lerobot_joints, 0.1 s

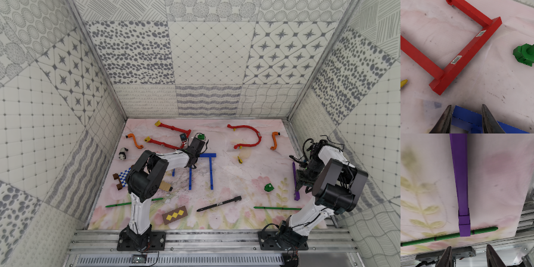R joints -31 101 71 -76 6 -14, 200 -443 68, -31 6 -95, -28 -96 3, 41. L joints -34 115 69 -10 -32 -46, 436 125 43, 68 17 -71, 34 -94 10, 36. Camera -118 57 881, 64 -1 -77, 0 -100 0
{"right_j1.pos": -30.6, "right_j2.pos": 101.1, "right_j3.pos": 70.6, "right_j4.pos": -75.9, "right_j5.pos": 5.5, "right_j6.pos": -13.5, "right_grip.pos": 44, "left_j1.pos": -33.6, "left_j2.pos": 114.9, "left_j3.pos": 69.1, "left_j4.pos": -10.0, "left_j5.pos": -32.0, "left_j6.pos": -45.6, "left_grip.pos": 39}

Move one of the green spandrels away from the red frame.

{"right_j1.pos": -30.4, "right_j2.pos": 101.4, "right_j3.pos": 70.9, "right_j4.pos": -77.4, "right_j5.pos": 4.9, "right_j6.pos": -14.1, "right_grip.pos": 45, "left_j1.pos": -34.9, "left_j2.pos": 120.5, "left_j3.pos": 74.7, "left_j4.pos": 0.3, "left_j5.pos": -33.3, "left_j6.pos": -35.4, "left_grip.pos": 40}
